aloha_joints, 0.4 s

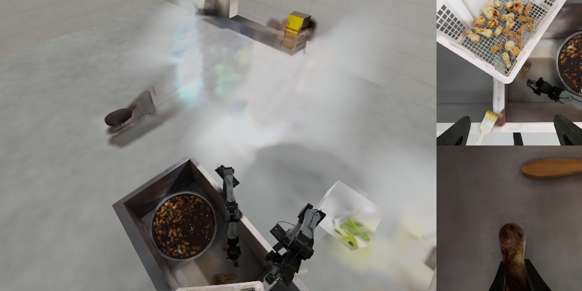R joints 56 191 124 1 -8 -3, 276 148 -355, 11 40 -91, 87 -48 -11, 21. L joints 13 77 99 -84 7 11, 275 345 312, 49 -1 -87, 1 -100 2, 92. Camera 532 257 1447, -37 -47 -80, -78 62 0
[0.231, 1.336, 1.725, -1.464, 0.121, 0.187, 1.00, 0.973, 3.332, 2.158, 0.014, -0.137, -0.048, 0.23]

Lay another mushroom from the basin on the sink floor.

[0.231, 1.336, 1.725, -1.464, 0.121, 0.187, 1.00, 0.976, 3.386, 2.175, 0.002, -0.174, -0.059, 0.19]
